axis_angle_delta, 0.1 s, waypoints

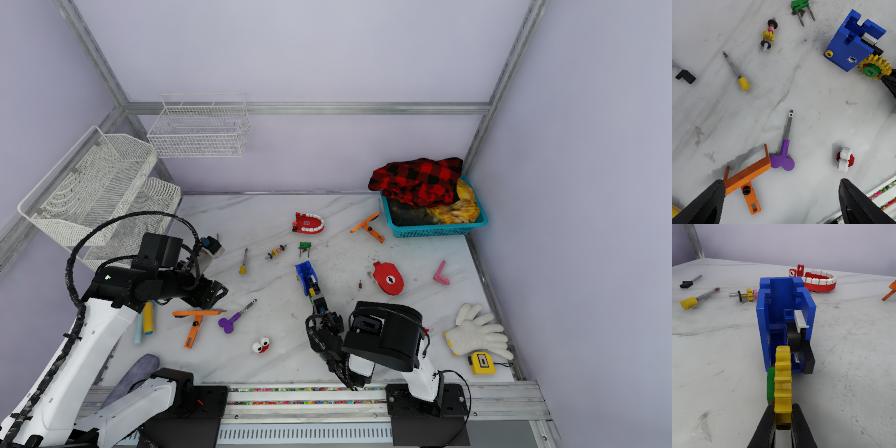R 237 -21 47, 90 33 -28, 34 -94 1, 11. L 225 232 221, 42 -25 -87, -50 -86 0, 78. Camera -105 -70 883, 62 -1 -79, -1 -100 1

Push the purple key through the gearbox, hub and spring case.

right position: 1.4 0.8 0.8; rotation: 0.77 -0.53 0.35 2.3; gripper: 0.0
left position: 0.0 0.0 0.0; rotation: 0.58 -0.17 -0.80 0.5; gripper: 7.9
